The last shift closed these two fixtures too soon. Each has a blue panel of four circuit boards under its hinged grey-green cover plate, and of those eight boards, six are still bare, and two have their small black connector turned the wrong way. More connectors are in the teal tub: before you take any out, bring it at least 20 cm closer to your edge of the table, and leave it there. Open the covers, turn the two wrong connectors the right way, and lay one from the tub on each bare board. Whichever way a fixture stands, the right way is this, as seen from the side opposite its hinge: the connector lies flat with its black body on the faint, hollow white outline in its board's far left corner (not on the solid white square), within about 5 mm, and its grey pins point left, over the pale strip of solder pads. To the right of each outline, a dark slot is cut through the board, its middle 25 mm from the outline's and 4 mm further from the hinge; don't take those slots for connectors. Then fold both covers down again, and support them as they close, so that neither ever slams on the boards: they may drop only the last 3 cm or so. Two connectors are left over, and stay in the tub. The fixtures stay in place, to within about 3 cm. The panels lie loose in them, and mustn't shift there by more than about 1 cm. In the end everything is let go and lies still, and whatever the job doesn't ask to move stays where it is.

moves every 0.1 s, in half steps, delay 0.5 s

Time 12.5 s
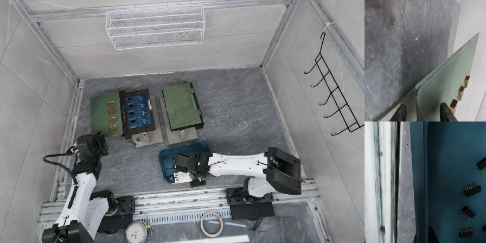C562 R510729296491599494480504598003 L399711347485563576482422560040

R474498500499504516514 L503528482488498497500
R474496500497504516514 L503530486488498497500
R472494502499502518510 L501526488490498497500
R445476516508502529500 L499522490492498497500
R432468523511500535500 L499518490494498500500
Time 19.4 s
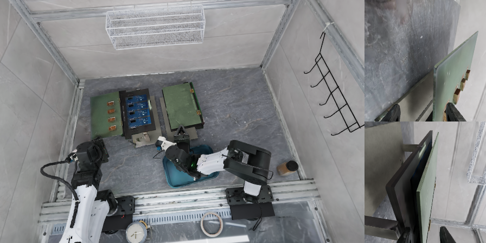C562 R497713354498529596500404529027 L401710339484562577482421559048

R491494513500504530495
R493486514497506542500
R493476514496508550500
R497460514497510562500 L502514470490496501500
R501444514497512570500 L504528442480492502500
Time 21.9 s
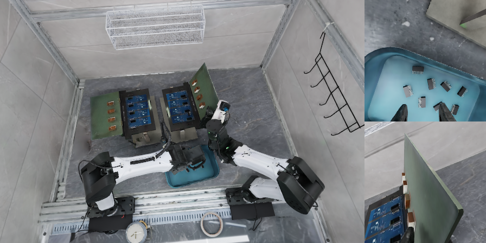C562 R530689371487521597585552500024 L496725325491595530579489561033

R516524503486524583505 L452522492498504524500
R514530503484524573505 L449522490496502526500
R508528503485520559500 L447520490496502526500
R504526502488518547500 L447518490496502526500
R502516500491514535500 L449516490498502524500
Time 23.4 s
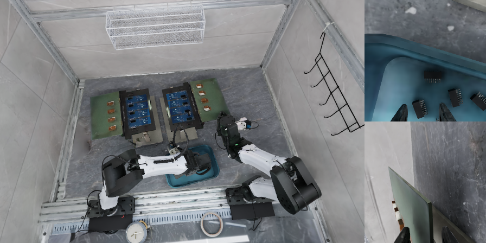C562 R546705374494534594499594466031 L492735323477593528582503557033

L508498501
L508498503
L506498500
L504500500
hold
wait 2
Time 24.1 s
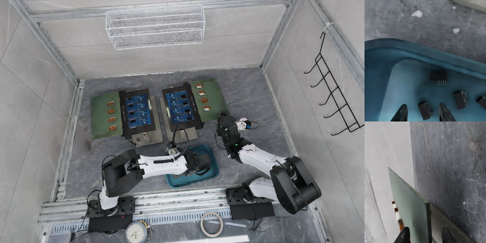C562 R546705374494534594498594466031 L491735323475593527582505557033

hold
R507504488498502498511 L507486513498506498500
R512510475494504498511 L512474523498510496500
R518520449489504491506 L509482545500508496500
R520528427485502483500 L497496560
R512530417475490464500 L488514547
R509530414466480447500 L490526529
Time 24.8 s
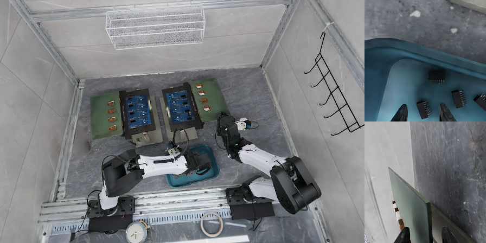C562 R546705374494534594498594466036 L492734323476593528582505557033

R483502433459460427500 L497524512500506502500
R460472451457444412500 L494522504498506504500
R434444475457424408495 L492518501
R425446482451412404495 L492512501
R427470488445404406493 L494508500
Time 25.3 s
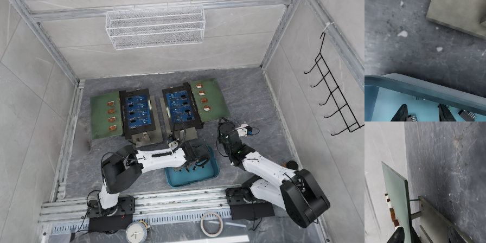C562 R545707363491541591508591460042 L492734332478593528582503556033

R428482493443400409500 L492508499
R434498501442398415494 L492508499
R439508505442396421500 L492508499
R444528520445402430495 L496504500
R448540530449408438500
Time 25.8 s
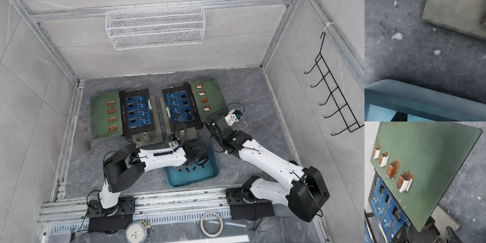C562 R525695363479564574563566459036 L492735332478593528583504555033

R463550535458428451500
R473550534467444463500
R497546508474464474500
R513538489479478482500
R522528478483488487500
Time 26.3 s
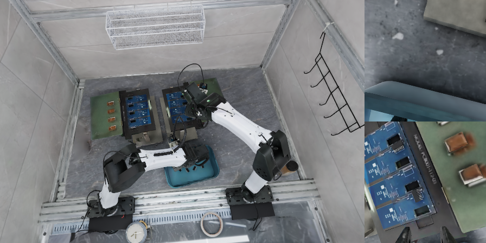C562 R504696373478589539597525495027 L492736332477593528584505554033

R520522477487492489500
R520520477487496489500
R520520479487496491500
R517514481489498491500
R517514481489498491500
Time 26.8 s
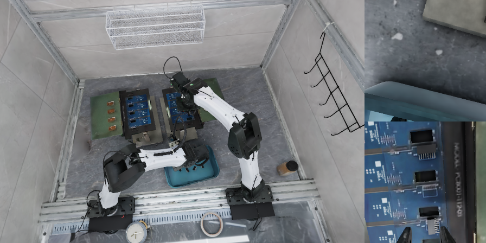C562 R499704379483595525598514515027 L492736332477593528584505554033

R517514481489498491500
R517514481489498491500
R515514483489498491500
R513512487492500493500
R509508493494500496500
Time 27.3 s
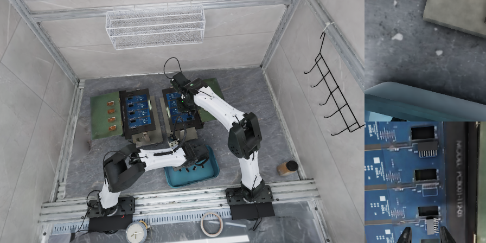C562 R499705378483596524598513516027 L492736332477593528584505554033

R502502496
hold
hold
R498498504
R498496504
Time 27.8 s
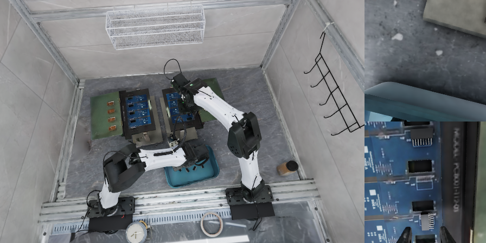C562 R501707376486597520598510517027 L492736332477593528584505554033

R498496504
R498498504
R498496504
R498498504
R498498504
R498498504
R498496502
R498496502
R498498502
R498498502
R498496502
R496502506502496502500 L502506500502498498500
R493506508504492504500 L502514500
R495512508504492502500 L502518500
R500520504502494500500 L502518500
R504526496 L504514500
R507526492496496498500 L506510502
R507520492 L508506503
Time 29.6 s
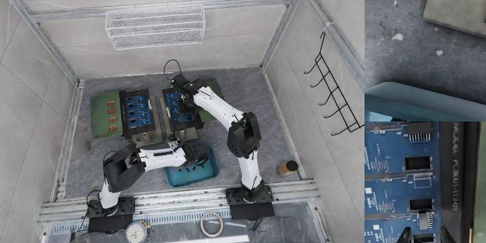C562 R501707376486597519598510517027 L491737332477593528584505554033

R507512492 L508504503
R507512492 L506504502
R507512490 L506504502
R507512490 L506504502
R507510492 L504502500
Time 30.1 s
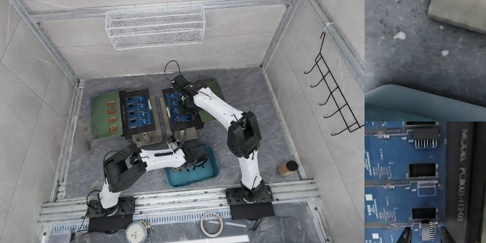C562 R501709377485597520597511520027 L491739331477593528584505554033

R507506492
R502500496
hold
R502496498
R502496498
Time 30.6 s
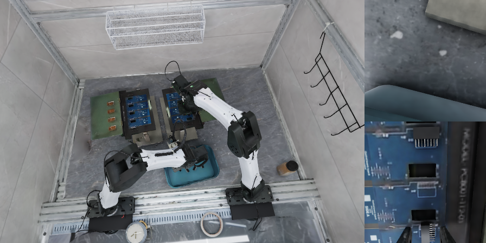C562 R501711376485597519597511521027 L491739331477593528584504555033

hold
hold
hold
hold
hold
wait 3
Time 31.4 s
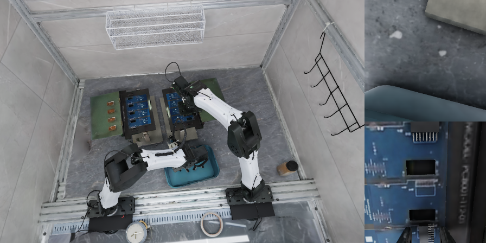C562 R501711376485597519597511521027 L491739332478593528584504555033

R502498498500500500481 L500498500498500502479
R502498498500500500481 L500500500500500502479
R502498500500500500490 L500500500498500502489
L502500500498500500494
R500492500 L504492502500500498494
R500486500504500502500 L508484501500500496494
R498478496504492502504 L500474494498500496504
R497470492504484502500 L491462487494502498500
R491464491504458502500 L484432477486508499500
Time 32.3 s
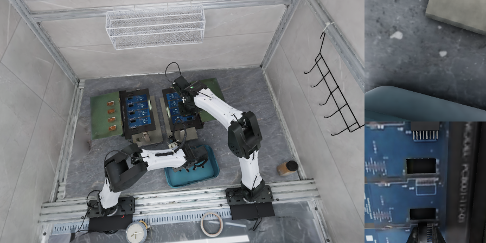C562 R501711376485597518597511521013 L491740332477593528584504555019

R485462491502436502500 L482402469480516498500
R489472489500408502500 L471366488479524492500
R495480488498388500500 L455344511481528489500
R497484488498372502500 L426358549487528491500
R497484486498364502500 L410378573492528495500
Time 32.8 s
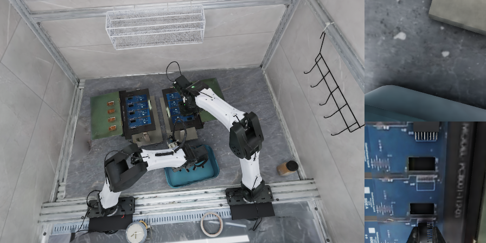C562 R502709375484597519596511525013 L490738331475593527584506555019

R493484487498360504500 L403416593494528502500
R491494487496358502500 L404438603494530502500
R484512499496370500500 L407452613496530500500
R479526508496384500500 L412456622500530496500
R479536506496414502500 L416464628502530496500
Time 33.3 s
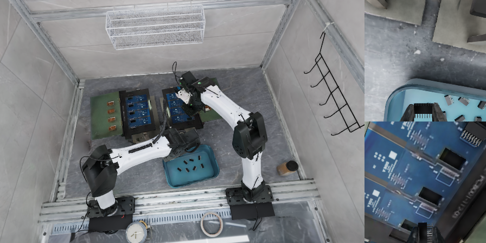C562 R505705370477597503563512577013 L481712338483596524588504547019

R482542501494438502500 L420476634504532496500
R489546489492462499500 L419490638506532496500
R489548487490476499500 L421496642510532495500
R489546487488488499500 L423496647517528493500
R489546487488492499500 L424496649521524492500
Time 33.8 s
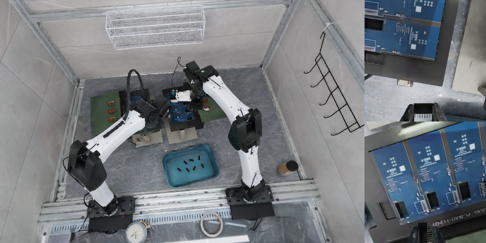C562 R507702373478597491496508600013 L457703362481596523591508541019

R487538491490496501500 L444502624521520492500
R486534495490496501500 L464508602521518492500
R486530495492498501500 L493512566517516493500
R486528495492498501500 L512514547515514493500
R486528495492498501500 L517508535513512493500
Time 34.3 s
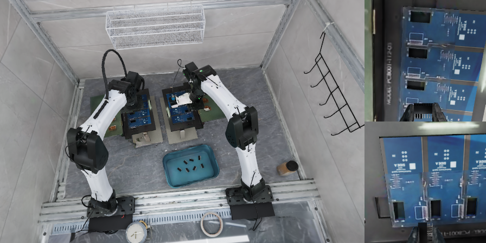C562 R508706372481597487481509598013 L436705388482595524593509535019

R490526495492498501500 L516506527511508493500
R494522498492500499500 L514506521509508493500
R496512498 L515506519509506493500
L515504519509506493500
R500494500 L515502519508506495500
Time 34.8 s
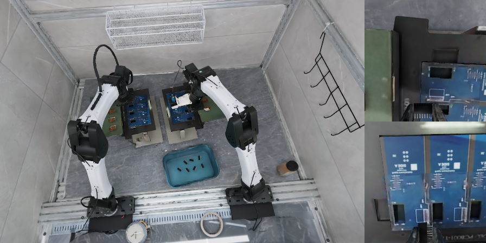C562 R508707372481597486480510597013 L429709397483595527595508532019

R500492500 L515500519508506495500
R500492500 L513500519508506495500
R500492500 L511502517508504495500
R500492500 L509502513506504496500
R500494498 L505498508
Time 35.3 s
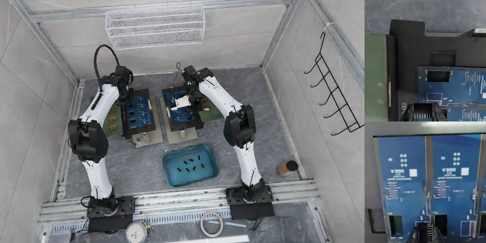C562 R507711371481597482480514597013 L429710397484595528595508531019

R500496498 L504494506
L502496502
L500496500500500500490
hold
L500496498500500500504
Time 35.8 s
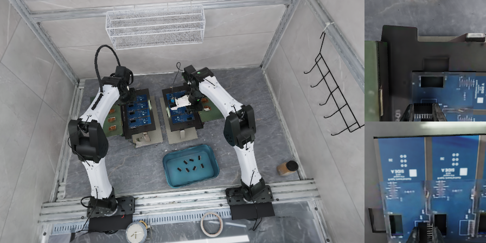C562 R507710372481597483480514597013 L431710400486594531596504529019

hold
hold
hold
L500496498500500500490
L500496498500500500504
